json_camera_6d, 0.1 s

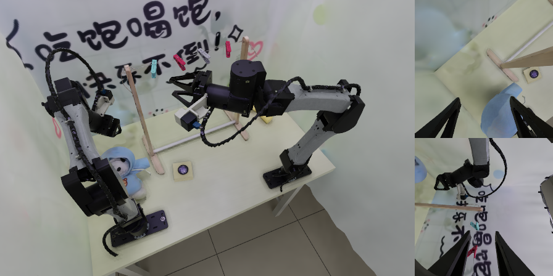R -81 -130 589, -95 -25 20, -2 -58 -81, 43. L -348 -34 812, 9 19 98, 97 22 -13, 79. Camera 878, 0 -58 -81
{"right": {"position": [-0.081, -0.130, 0.589], "rotation": [-0.317, 0.775, -0.547, -0.018, -0.581, -0.814], "gripper": 0.043}, "left": {"position": [-0.348, -0.034, 0.812], "rotation": [0.238, -0.957, 0.164, 0.967, 0.218, -0.131], "gripper": 0.079}}

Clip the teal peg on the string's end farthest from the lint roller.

{"right": {"position": [-0.065, -0.128, 0.584], "rotation": [-0.329, 0.774, -0.541, -0.022, -0.579, -0.815], "gripper": 0.044}, "left": {"position": [-0.349, -0.034, 0.812], "rotation": [0.238, -0.957, 0.164, 0.967, 0.218, -0.129], "gripper": 0.080}}
